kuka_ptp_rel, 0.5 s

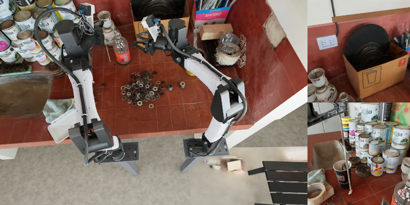R joints 26 97 87 3 -42 -3, 398 92 375, 36 93 -8, 93 -36 -2, 43. L joints 13 77 85 -12 36 8, 418 228 451, 92 -38 -6, -39 -92 -9, 3. Camera -198 44 902, 47 -1 -88, -5 -100 -2

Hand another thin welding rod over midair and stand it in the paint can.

R: PTP_REL {A1 2.75, A2 3.73, A3 4.77, A4 -0.22, A5 1.23, A6 0.22}
R: GRIP(44.0)
L: PTP_REL {A1 -5.89, A2 -1.00, A3 -1.91, A4 1.38, A5 -2.19, A6 -2.02}
L: GRIP(0.0)
